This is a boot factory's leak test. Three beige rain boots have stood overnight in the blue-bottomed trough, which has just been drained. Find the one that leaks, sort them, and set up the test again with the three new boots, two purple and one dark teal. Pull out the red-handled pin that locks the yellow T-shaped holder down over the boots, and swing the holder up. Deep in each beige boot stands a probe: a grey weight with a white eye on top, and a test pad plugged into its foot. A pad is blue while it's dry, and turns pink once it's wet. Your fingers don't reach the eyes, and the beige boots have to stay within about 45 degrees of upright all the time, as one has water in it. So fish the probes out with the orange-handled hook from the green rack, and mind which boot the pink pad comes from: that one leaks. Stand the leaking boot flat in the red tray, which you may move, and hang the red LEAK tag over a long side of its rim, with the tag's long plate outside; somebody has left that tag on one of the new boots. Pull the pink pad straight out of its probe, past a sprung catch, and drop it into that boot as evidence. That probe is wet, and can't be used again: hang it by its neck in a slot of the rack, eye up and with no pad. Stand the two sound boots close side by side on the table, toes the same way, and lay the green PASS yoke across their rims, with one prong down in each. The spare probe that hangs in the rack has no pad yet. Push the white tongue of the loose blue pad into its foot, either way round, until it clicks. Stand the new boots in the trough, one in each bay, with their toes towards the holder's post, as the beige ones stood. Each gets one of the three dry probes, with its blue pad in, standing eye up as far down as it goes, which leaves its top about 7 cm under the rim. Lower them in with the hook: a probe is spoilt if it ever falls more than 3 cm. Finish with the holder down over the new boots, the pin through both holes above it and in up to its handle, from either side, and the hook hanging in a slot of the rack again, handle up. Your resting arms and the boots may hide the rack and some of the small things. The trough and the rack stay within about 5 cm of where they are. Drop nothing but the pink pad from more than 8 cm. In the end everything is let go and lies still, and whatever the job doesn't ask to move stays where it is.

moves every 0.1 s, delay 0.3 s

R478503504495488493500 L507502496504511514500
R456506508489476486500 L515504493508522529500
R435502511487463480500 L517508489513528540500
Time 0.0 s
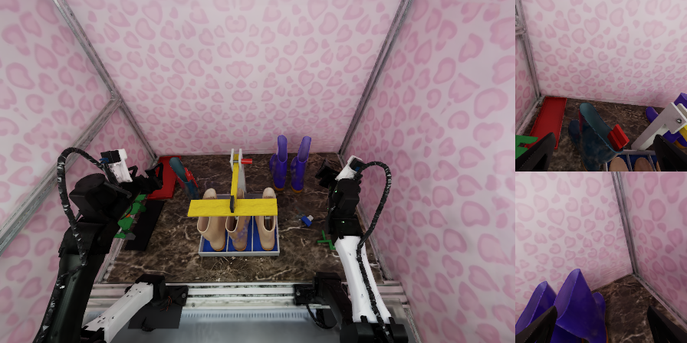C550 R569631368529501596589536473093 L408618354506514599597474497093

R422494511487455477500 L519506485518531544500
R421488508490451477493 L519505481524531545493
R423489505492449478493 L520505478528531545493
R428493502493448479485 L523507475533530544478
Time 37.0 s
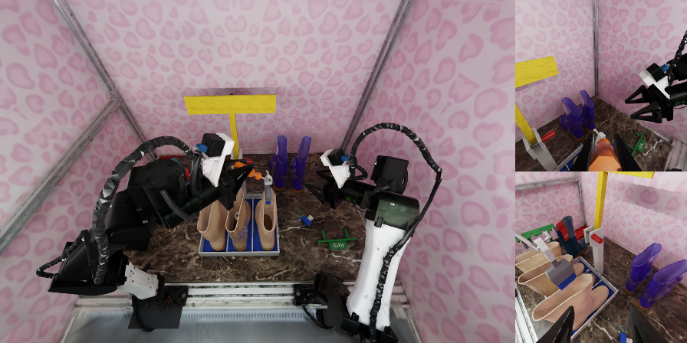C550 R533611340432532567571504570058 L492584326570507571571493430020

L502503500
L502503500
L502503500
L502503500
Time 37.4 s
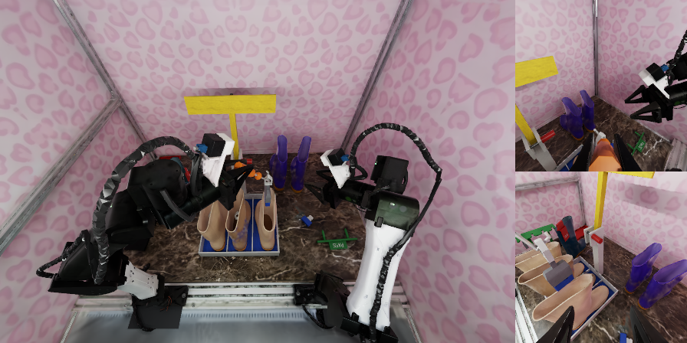C550 R533611340432532567571504570058 L492584326571508570571493430020

L501503501
L501502501
hold
hold
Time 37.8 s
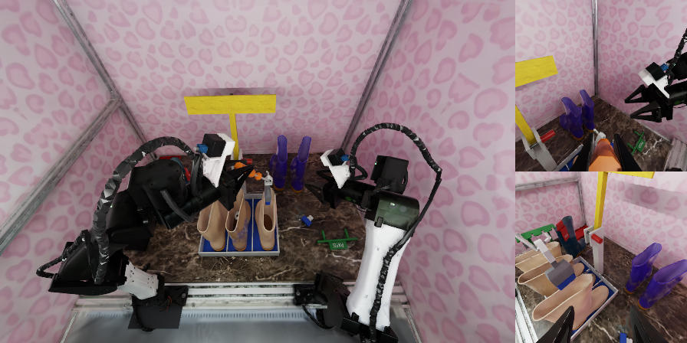C550 R533611340432532567571504570058 L492584326571508570571493430020

hold
hold
L499498500
L499498500
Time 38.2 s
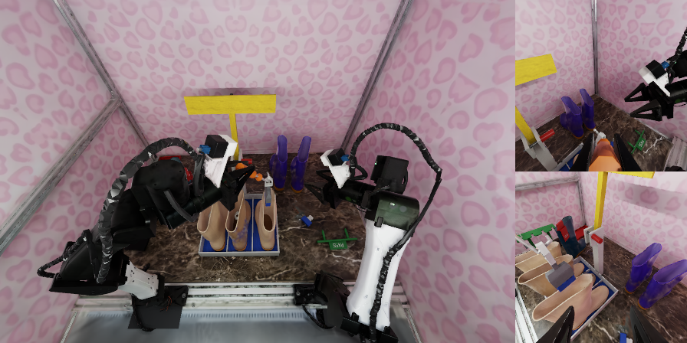C550 R533611340432532567571504570058 L493585326571509570571494429020

L499498500
L499498500
hold
hold
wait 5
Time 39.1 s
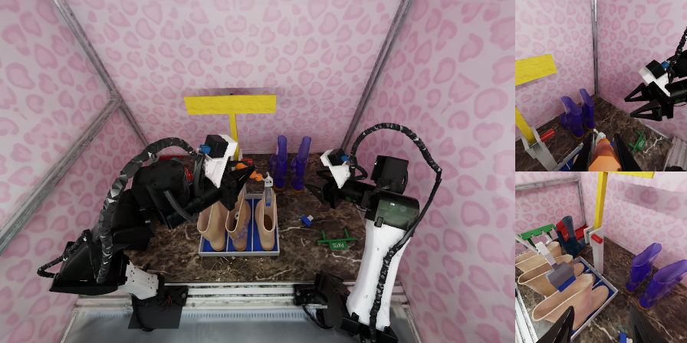C550 R533611340432532567571504570058 L493585326571509570571493429020

hold
R502504506495516499500 L484510496495505509490
R503508512491531499500 L468521493491510519490
R499513507489535499500 L449513502491503516490
R503512506490536500500 L439507511492495511490
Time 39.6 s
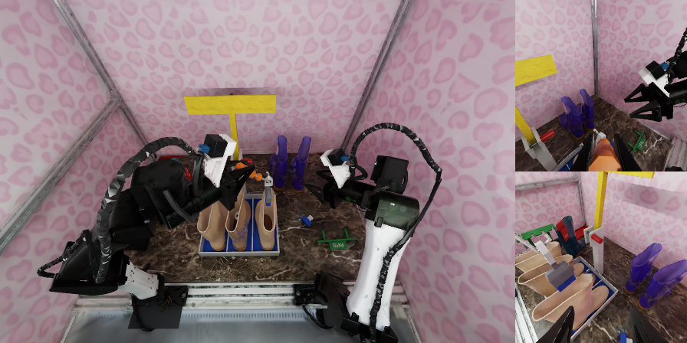C550 R533611340433533567572504569058 L492585326571509570570494429020

R508514511491537501500 L438506523494487507490
R509516513491536501500 L438503532495482503490
R509519514492537501500 L442502540496481500490
R511517512495538501500 L444500543498481498490
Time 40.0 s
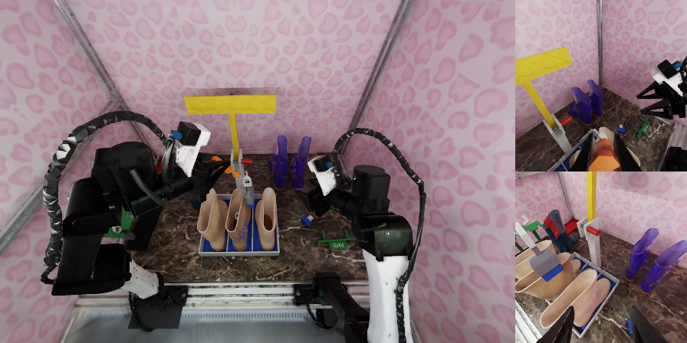C550 R527615337447541575583507555058 L476582329569518570572495431020

R510519509497540500508 L447498546499482496490
R511521507499541499508 L449496547501483495490
R505526504502542495515 L453495550503484494490
R501531502504542491511 L455495554504485495490
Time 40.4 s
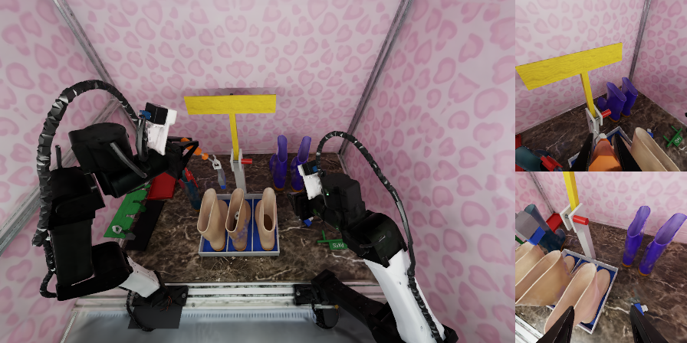C550 R524622336464549579593511535059 L454583345548521585588495452020

R489532492508534492511 L457496549505487496490
R481530484512527496506 L459495545505489498490
R479524479513517498505 L461500528504491500490
R480517480513510500500 L460501512502491501490
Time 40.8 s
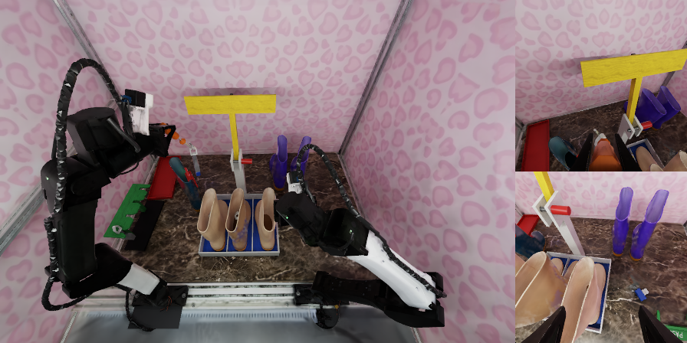C550 R517632335489554583599507509077 L434584363526521594597492476020

R493506491511507500500 L461500496502492501490
R502499499509506500500 L460493484504492500490
R509494504508505499500 L475489482505496500490
R509493505507503497500 L490487487506499500490
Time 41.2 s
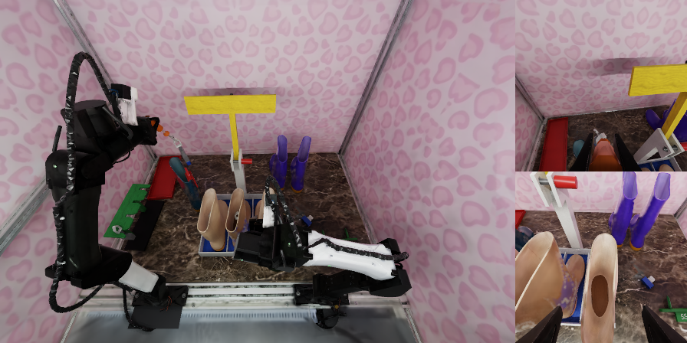C550 R505643326500551586600502499082 L418588373510523597599493491020

R508494504507502496500 L502490495505502500490
R507494504506502496500 L505496500503502500490
R506495503505501496500 L504497501
R504497502504500497500 L504496500502502500490
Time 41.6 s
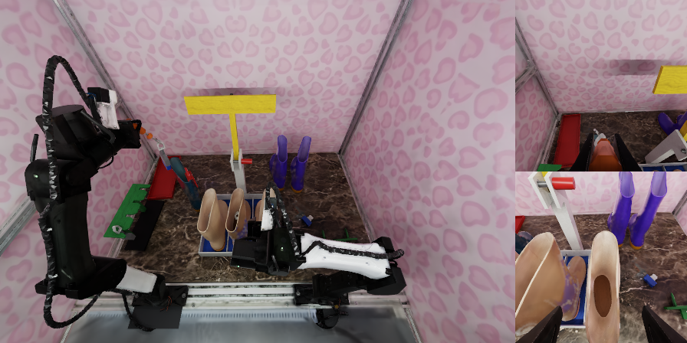C550 R505643325502549587600505495082 L408586368503520598600493499020

R501499501502500497500 L504494498503502500490
L503495498
L502497498
L501497498
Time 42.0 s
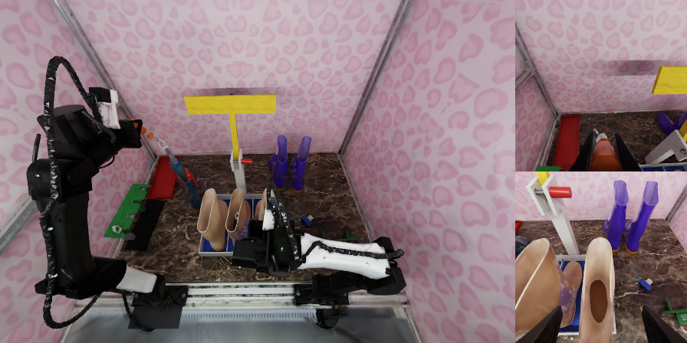C550 R506642326504545589600503494082 L408586369504520598600493498020

L500499498
L500500499
hold
hold
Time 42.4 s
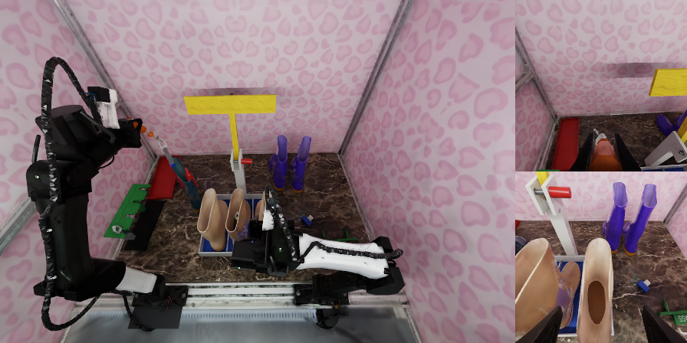C550 R507642326505545589600501494082 L409585369504518598600493497020

hold
hold
hold
hold
